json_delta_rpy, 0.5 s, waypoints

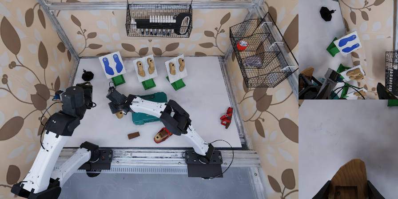R 289 215 80, 33 52 -79, 58 -77 -27, 50. L 263 287 320, 87 11 -48, 49 -20 85, 66. Camera -122 -27 947, 47 3 -88, 1 -100 -2

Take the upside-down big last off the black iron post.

{"right": {"position": {"x": -6.0, "y": -0.1, "z": -54.0}, "rotation": {"roll": -18.3, "pitch": -3.7, "yaw": 7.4}, "grip": 0.09}, "left": {"position": {"x": 0.7, "y": -0.9, "z": 1.9}, "rotation": {"roll": 0.2, "pitch": -0.2, "yaw": -0.5}, "grip": 0.69}}
